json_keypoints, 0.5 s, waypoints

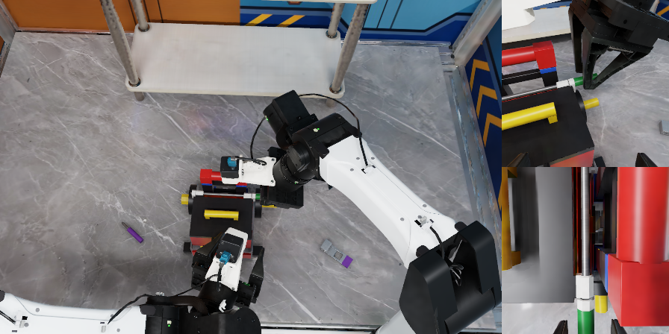R 271 -78 127, 1 36 -93, 100 -2 0, 31. L 162 -34 146, 88 -32 -34, -34 -94 0, 73. Camera -43 -40 890, 43 -1 -90, 2 -100 2
{"right": {"points": [269.9, -120.7, 238.8, 245.6, -77.5, 126.5, 296.6, -78.6, 126.7]}, "left": {"points": [56.3, 4.6, 187.0, 146.5, -77.6, 146.3, 178.4, 9.5, 146.6]}}

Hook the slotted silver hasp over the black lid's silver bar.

{"right": {"points": [264.4, -155.1, 268.7, 239.0, -114.0, 155.8, 291.0, -116.7, 155.1]}, "left": {"points": [56.4, 4.5, 187.3, 146.4, -78.1, 146.6, 178.5, 9.8, 146.7]}}
